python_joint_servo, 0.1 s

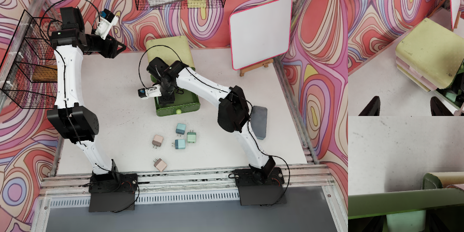R joints 47 134 126 -65 -1 -51, 351 89 110, 18 25 -95, 97 13 22, 52. L joints 5 106 121 -64 39 34, 457 242 342, 57 -57 -59, -70 -72 3, 60. Camera -188 39 933, 47 0 -88, -4 -100 -2
right.servo_j([0.825, 2.338, 2.197, -1.137, -0.022, -0.897])
right.gripper.move(0.052)
left.servo_j([0.095, 1.852, 2.111, -1.121, 0.677, 0.597])
left.gripper.move(0.060)

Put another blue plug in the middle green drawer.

right.servo_j([0.824, 2.324, 2.225, -1.183, -0.023, -0.899])
right.gripper.move(0.051)
